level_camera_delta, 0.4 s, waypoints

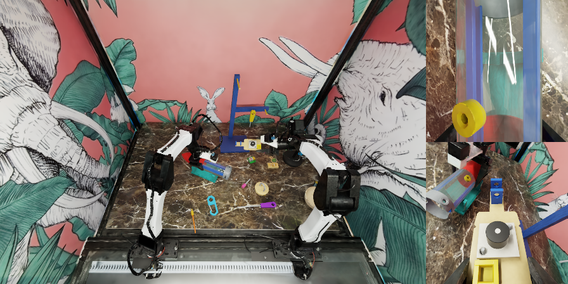R 225 680 523, -84 45 29, 9 -41 91, 56. L -48 807 496, 38 91 -14, -42 4 -91, 71. Camera 886, 0 78 62, 100 0 0

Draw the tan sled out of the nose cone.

R501502499499500500458 L500497501501500500459
